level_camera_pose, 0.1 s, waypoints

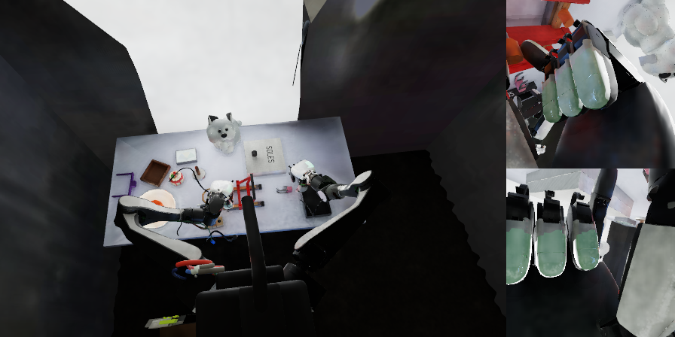R 183 1237 587, -54 82 -19, 34 1 -94, 35, tips 30 97 69, 35 39 76, 15 70 -3, 30 67 -19, 44 66 -31. L -118 1211 491, 25 97 -7, 3 6 100, 15, tips 9 -94 84, 7 -52 87, 16 -80 19, 36 -79 13, 54 -79 7. Camera 1281, -1 88 48, 100 1 0
R546809397446582481534501406035t500500500i500500500m500500500r500500500l500500500 L471803373525597493503506600015t500500500i500500500m500500500r500500500l500500500

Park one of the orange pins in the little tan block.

R546809397446582480534500406040t500498500i500501500 L471803372525597492504507600000
